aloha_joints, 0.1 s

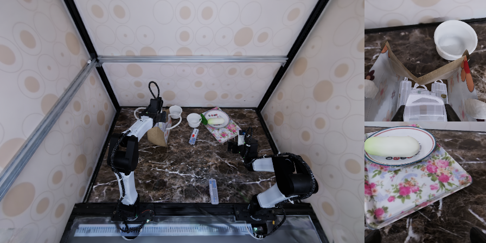R joints 2 91 24 37 0 -1, 386 -283 70, 87 5 -50, 6 -100 1, 95. L joints -14 112 87 -21 -4 -4, 526 201 158, 71 -8 -70, -11 -99 0, 37. Camera -132 73 892, 64 -1 -77, -1 -100 1
[-0.244, 1.949, 1.520, -0.358, -0.077, -0.073, 0.39, 0.041, 1.580, 0.423, 0.639, 0.004, -0.014, 1.00]

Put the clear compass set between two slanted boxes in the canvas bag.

[-0.250, 1.937, 1.495, -0.294, -0.095, -0.074, 0.25, 0.041, 1.580, 0.423, 0.639, 0.004, -0.014, 1.00]
